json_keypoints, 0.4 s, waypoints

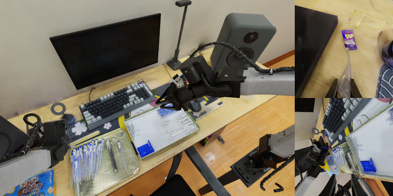R 331 -132 191, 45 61 -66, -41 -52 -75, 27. L 491 306 13, 68 28 -68, 38 -93 0, 21. Camera 53 77 644, 56 -30 -77, -48 -88 0
{"right": {"points": [277.9, -205.0, 270.5, 340.9, -120.3, 209.0, 321.8, -144.4, 173.9]}, "left": {"points": [409.2, 273.0, 95.0, 498.3, 287.4, 13.4, 482.7, 325.6, 13.5]}}

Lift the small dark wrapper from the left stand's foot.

{"right": {"points": [277.7, -205.1, 270.5, 340.6, -120.6, 208.6, 321.7, -144.3, 174.1]}, "left": {"points": [408.3, 269.1, 100.4, 500.9, 282.9, 22.8, 486.5, 318.5, 21.5]}}
